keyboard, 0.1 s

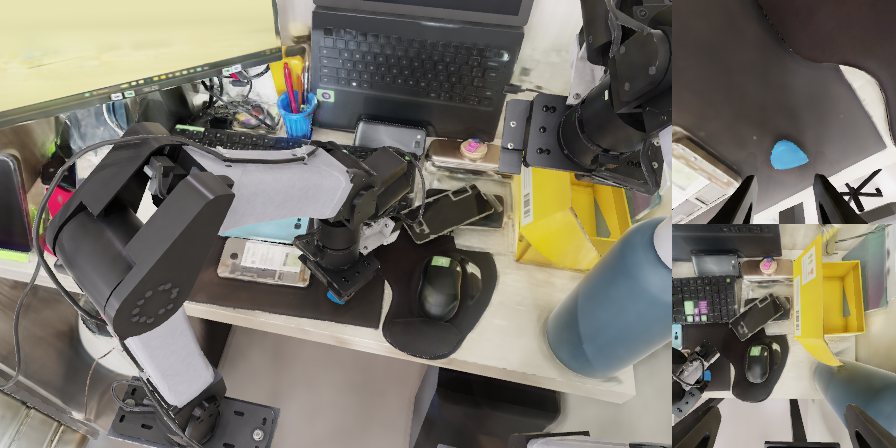R 227 405 348, 10 89 46, 98 -1 -19, 92. L 2 681 349, 0 100 0, 66 0 -75, 41. Camera 715, 0 83 55, 100 0 0

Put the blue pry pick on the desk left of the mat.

L> d1 f3 q1
